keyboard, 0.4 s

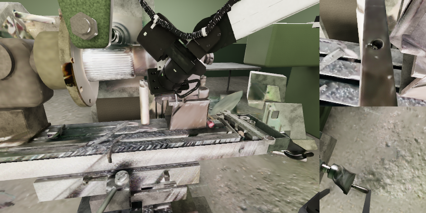R 703 8 728, -22 89 41, 87 -1 49, 94. L 1 122 481, -25 50 83, 95 -4 31, 29. Camera 320, 0 35 94, 100 0 0

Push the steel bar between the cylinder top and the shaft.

L> f6 w5 l1 x29
